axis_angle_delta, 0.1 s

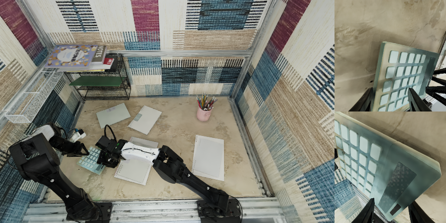R 219 286 47, -4 61 -79, -6 -79 -61, 50. L 270 399 65, 0 -46 -89, -10 -88 46, 51. Camera -116 -61 905, 63 -1 -78, -2 -100 0

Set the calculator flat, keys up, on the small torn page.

right position: 2.1 -1.9 5.3; rotation: 0.86 -0.51 -0.08 6.4; gripper: 5.0
left position: -1.5 -4.5 1.4; rotation: -0.64 0.73 0.24 6.1; gripper: 5.0
